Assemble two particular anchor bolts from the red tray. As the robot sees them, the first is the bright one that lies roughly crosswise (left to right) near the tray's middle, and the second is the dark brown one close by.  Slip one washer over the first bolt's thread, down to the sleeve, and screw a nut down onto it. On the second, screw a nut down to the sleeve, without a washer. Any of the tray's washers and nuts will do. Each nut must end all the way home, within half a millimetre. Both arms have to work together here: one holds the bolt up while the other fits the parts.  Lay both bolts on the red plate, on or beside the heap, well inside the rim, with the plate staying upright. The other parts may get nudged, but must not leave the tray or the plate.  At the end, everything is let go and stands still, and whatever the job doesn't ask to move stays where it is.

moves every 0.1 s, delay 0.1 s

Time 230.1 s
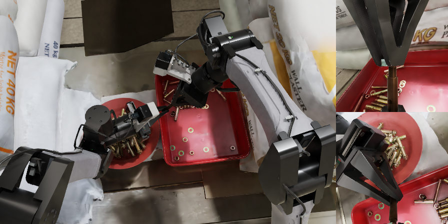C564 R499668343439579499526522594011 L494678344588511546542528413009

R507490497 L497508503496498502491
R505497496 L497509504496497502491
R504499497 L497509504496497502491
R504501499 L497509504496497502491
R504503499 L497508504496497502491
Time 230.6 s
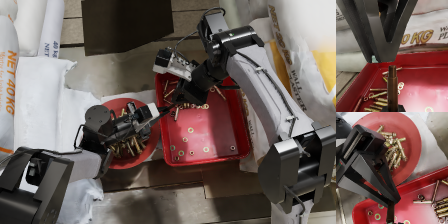C564 R499667344439579499526521594011 L494678343589510544540528413009

R504504499 L497506503497498501491
R505504498 L498504503
R505502500 L498501503
R505500501 L499501502
R505499501 L499500502
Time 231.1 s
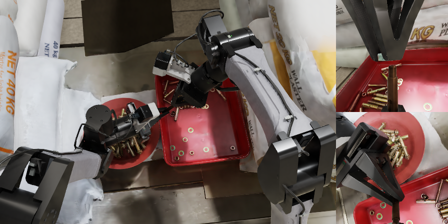C564 R499668342439580497526523594011 L494679344588513545541525412009

R505499501
R505499501
R504497502
R504495502
R502494501
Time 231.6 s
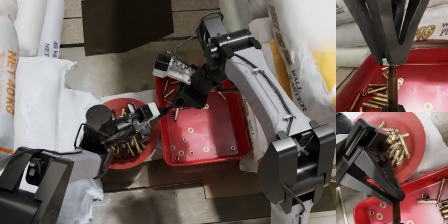C564 R499669342440580497526523594011 L494679344588513546541525413009

R502494500
R502493500
R502493500
R501493500
R501494500
R500494499
